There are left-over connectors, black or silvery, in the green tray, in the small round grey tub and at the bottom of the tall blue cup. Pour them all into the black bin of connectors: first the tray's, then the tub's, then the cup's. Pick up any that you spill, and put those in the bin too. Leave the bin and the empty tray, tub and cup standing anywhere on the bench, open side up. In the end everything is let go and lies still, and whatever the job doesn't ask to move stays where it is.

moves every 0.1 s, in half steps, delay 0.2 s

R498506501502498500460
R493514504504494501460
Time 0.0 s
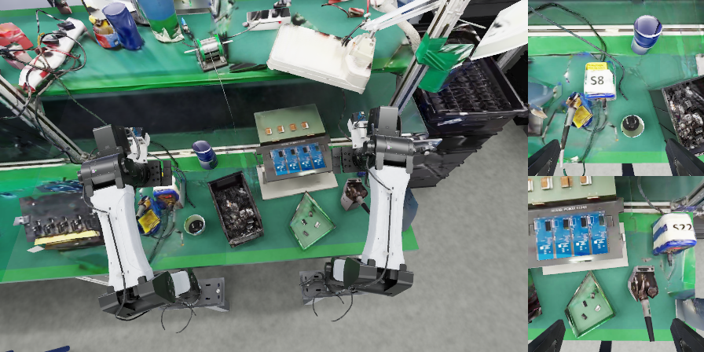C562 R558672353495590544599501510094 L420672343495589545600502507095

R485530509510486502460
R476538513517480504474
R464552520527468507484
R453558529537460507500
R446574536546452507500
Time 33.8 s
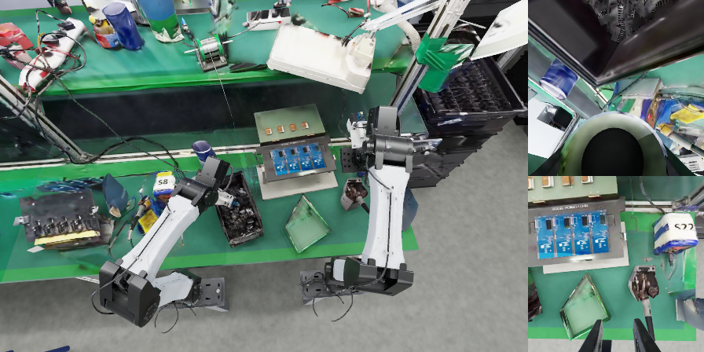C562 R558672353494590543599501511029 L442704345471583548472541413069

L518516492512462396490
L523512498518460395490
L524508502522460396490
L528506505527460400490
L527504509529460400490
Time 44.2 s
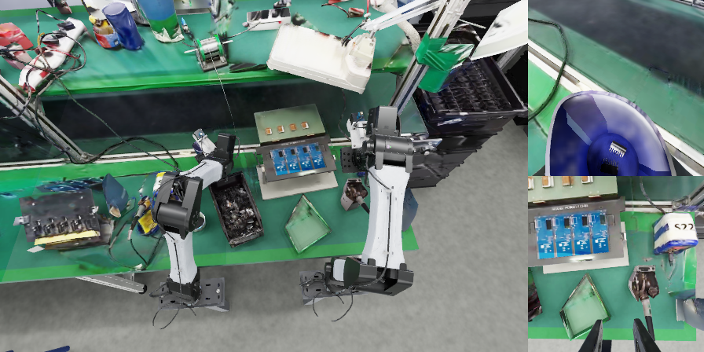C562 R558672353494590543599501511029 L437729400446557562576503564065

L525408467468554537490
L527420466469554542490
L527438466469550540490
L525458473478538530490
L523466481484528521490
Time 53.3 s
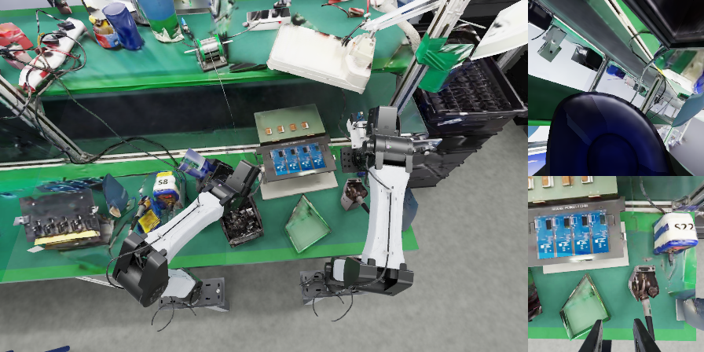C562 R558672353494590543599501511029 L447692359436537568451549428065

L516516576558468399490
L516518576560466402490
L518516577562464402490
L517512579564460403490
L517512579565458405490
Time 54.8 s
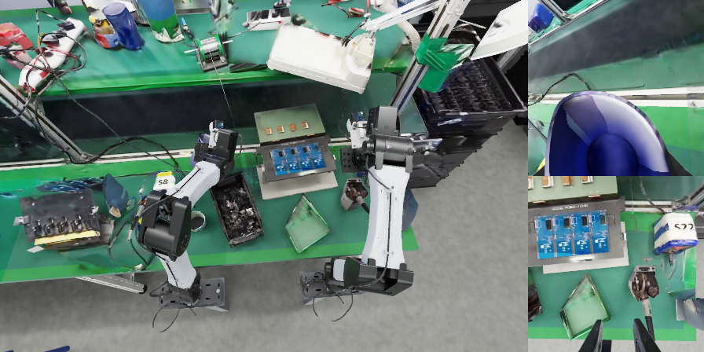C562 R558672353494590543599501511029 L441713392448556564584545529065

L490528557557460436490
L494532548545470452490
L498536539536480464490
L505534530525490475490
L507530522519496482490
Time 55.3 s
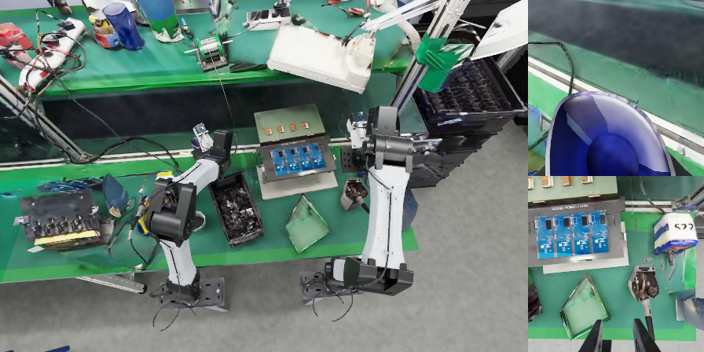C562 R558672353494590543599501511029 L437723398447557563580510559065

L505526514511500488490
L504526507508502492490
L502518507506502491490
L502512507506504491490
L504506509508504492490
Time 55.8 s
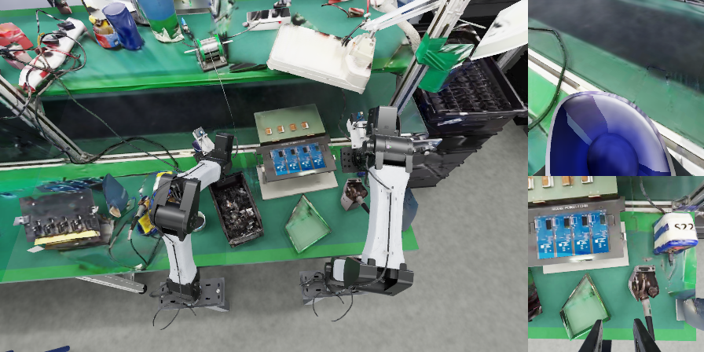C562 R558672353494590543599501511029 L437728399447557563579505561065

L504504509508504494490
L504504507506504493490
L502504507506504493490
L502504507505502495490
L502502507
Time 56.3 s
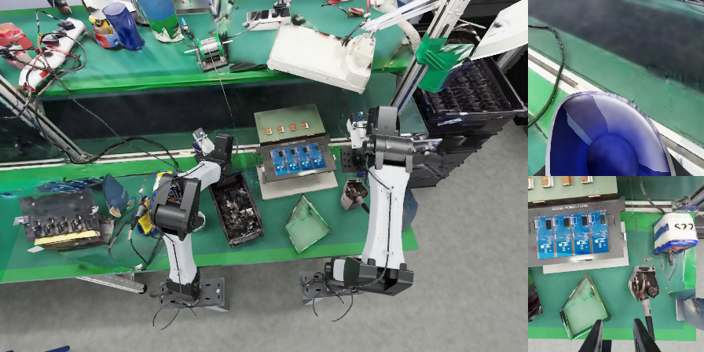C562 R558672353494590543599501511029 L437729400448557564579503561065

L501502504
hold
hold
hold
hold
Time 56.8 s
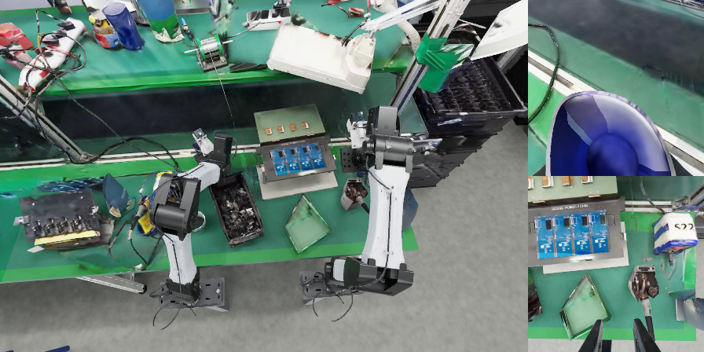C562 R558672353494590543599501511029 L437729400450556566580500560065

L500500500498500501531
L500500500498500501531
L500500500498500500522
L500498500
L500490498
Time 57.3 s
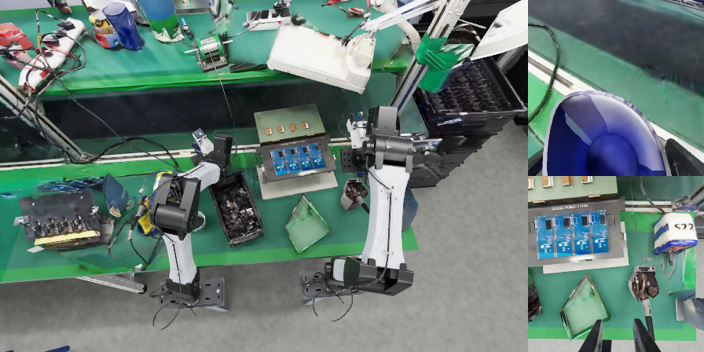C562 R558672353494590543599501511029 L437729400450556566580500560094

L501484496
L500462494498500501500
L500438492496500501500
L502400492
L502368490500500500500
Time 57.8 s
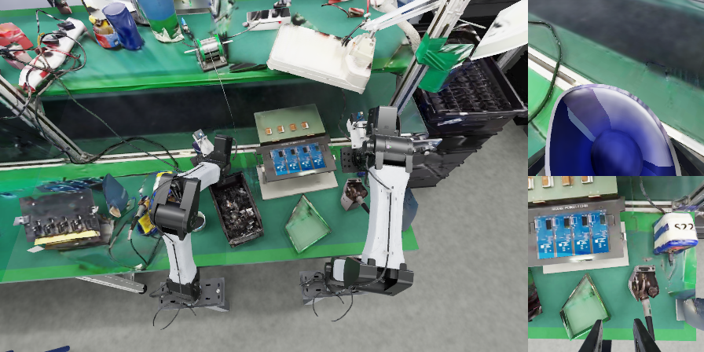C562 R558672353494590543599501511029 L437730399449558564580503560094

L504358493504500499500
L506366493506500500500
L504400491504500499500
L504428491504500499500
L502452490
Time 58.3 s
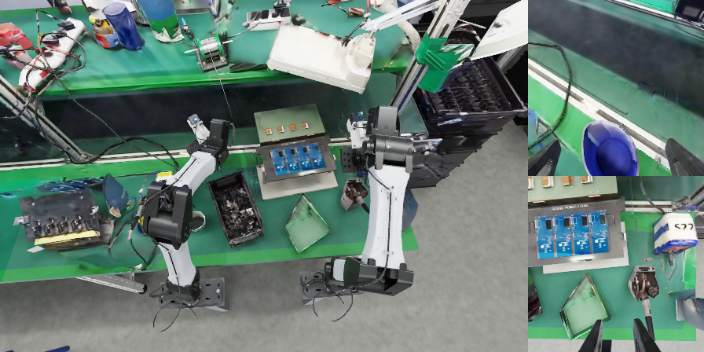C562 R558672353494590543599501511029 L437708401450557565580501561094

L504462491
L504460493
L503458495506500500500
L505458497508500500500
L504456499509500498500
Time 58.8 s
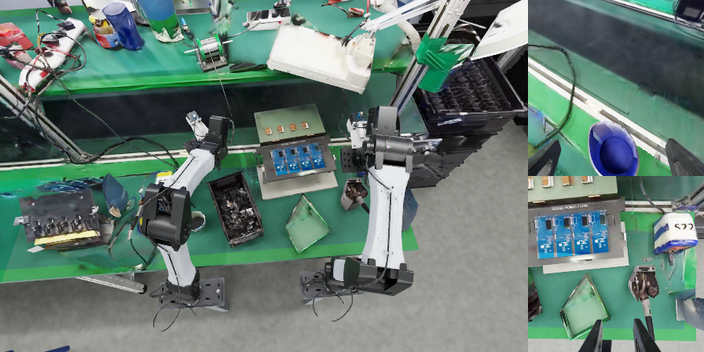C562 R558672353494590543599501511029 L437708400449559563579503561094

L502460499509500498500
L500472498506500500500
L500490498
L500504500
L502508500
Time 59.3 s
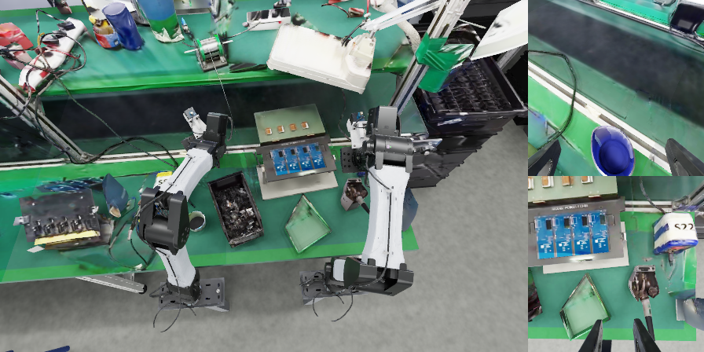C562 R558672353494590543599501511029 L437701399450556566579500561094

L502508500
L502508500
L500508500
L500508500
L500508500
L500508500
L500508500
L500508500
L500508500
L500508500
L500508500
L500508500
L500506500
L500504500
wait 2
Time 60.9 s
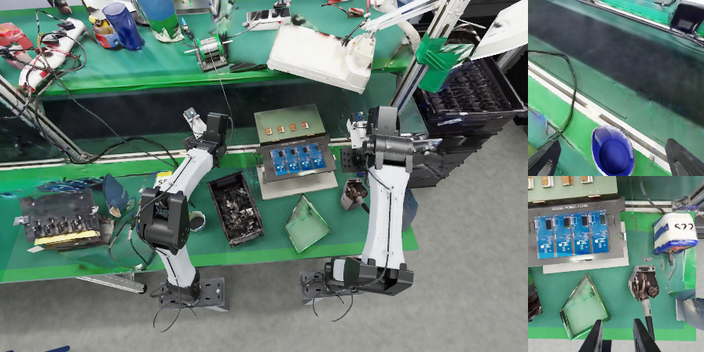C562 R558672353494590543599501511029 L437702399450556565579500561094

hold
hold
hold
hold
hold
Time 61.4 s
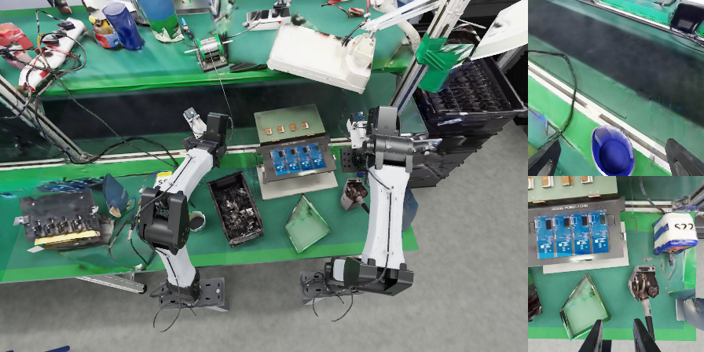C562 R558672353494590543599501511029 L437702399450556565579500561094

done
